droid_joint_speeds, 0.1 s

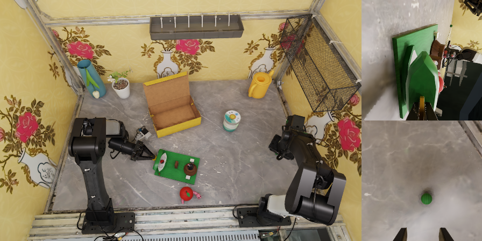R joints -22 78 45 -38 4 14, 257 -422 71, 27 -18 -95, -60 -80 -1, 32. L joints -2 125 66 -66 65 38, 262 143 44, -27 -90 -34, -10 -33 94, 4. Camera -122 11 919, 55 0 -84, -3 -100 -2

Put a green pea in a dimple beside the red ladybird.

[0.01, 0.00, -0.01, 0.02, 0.00, 0.01, 0.63, 0.00, 0.00, 0.00, 0.00, 0.00, 0.00, 1.00]
